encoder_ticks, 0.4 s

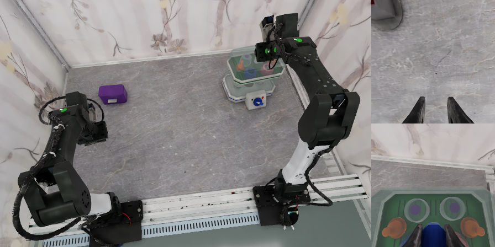R joints 0 106 97 -37 -6 -6, 512 -308 229, 69 7 -72, 11 -99 0, 28. L joints 7 83 58 -57 1 1, 268 348 106, 16 2 -99, 15 -99 0, 28. Camera -108 42 872, 46 -3 -89, -11 -99 -2
2044,3257,3155,1623,1977,1978,28,2132,2993,2712,1402,2056,2054,28

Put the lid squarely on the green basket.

2044,3263,3155,1625,1976,1977,20,2132,2993,2712,1402,2056,2054,28
